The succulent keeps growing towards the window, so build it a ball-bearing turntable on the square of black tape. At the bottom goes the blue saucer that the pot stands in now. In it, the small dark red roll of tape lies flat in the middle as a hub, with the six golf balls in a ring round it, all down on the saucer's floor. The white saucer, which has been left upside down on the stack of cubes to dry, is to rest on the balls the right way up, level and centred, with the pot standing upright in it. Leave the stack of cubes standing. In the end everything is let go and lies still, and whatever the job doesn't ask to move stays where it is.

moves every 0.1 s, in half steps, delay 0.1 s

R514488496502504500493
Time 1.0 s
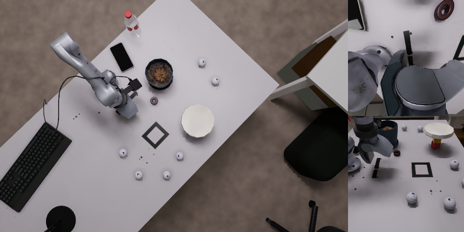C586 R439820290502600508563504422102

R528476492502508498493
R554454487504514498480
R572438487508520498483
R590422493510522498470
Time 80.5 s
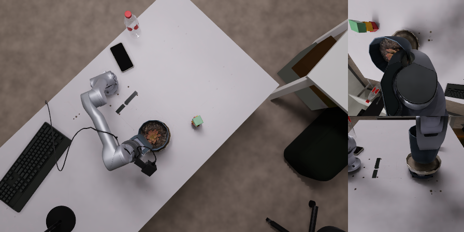C586 R466790236526596513432527432015

R498532502
R500522502
R500510502
hold
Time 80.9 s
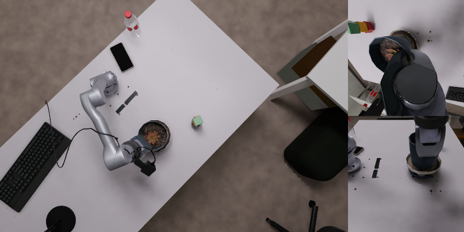C586 R465796236526596513432527432015

R502500504500500500517
R506500506500500500517
R506500504500500500513
hold
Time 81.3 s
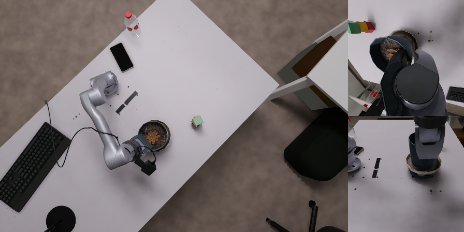C586 R466796236526596513432527432029

hold
hold
R496484498498500498500
R492468498496500498500
R486446492492500496500
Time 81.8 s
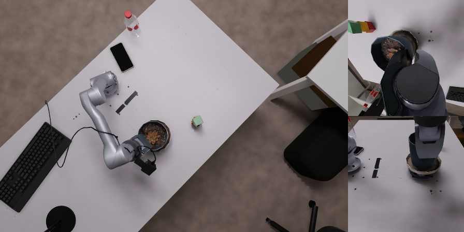C586 R465794236526596512432527432030

R482432490490500494500
R466448478490502496515
R452470470490502498515
R424488461488502500537
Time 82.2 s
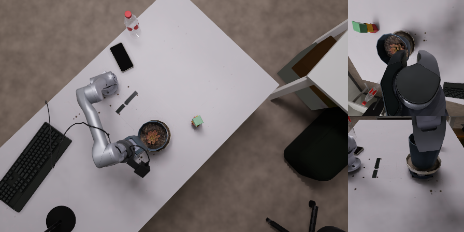C586 R460784233529596506433525430040

R402496455486502502530
R402500461488504504537
R414500469490504504523
R440500479492504504520
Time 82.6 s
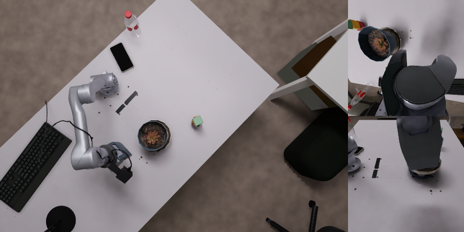C586 R443783225527596497433517428087

R458500488496504502510
R480500496498500500505
R492500500
hold
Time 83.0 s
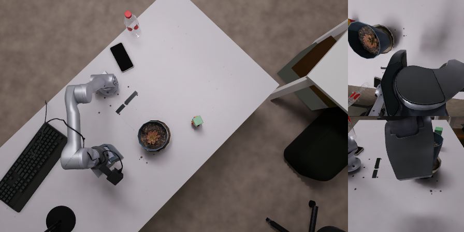C586 R436783223526596494431514429101

hold
hold
hold
hold
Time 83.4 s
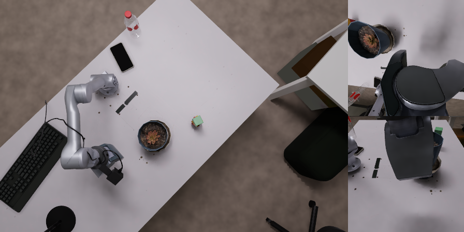C586 R436783223526596494432514429101

hold
hold
hold
hold
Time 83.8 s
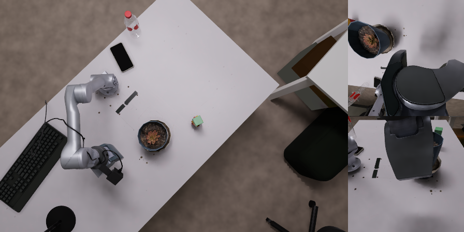C586 R435783223526596494432514429101

hold
hold
hold
hold
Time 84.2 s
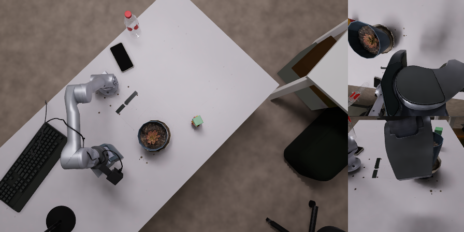C586 R435783223526596494432514429101

done
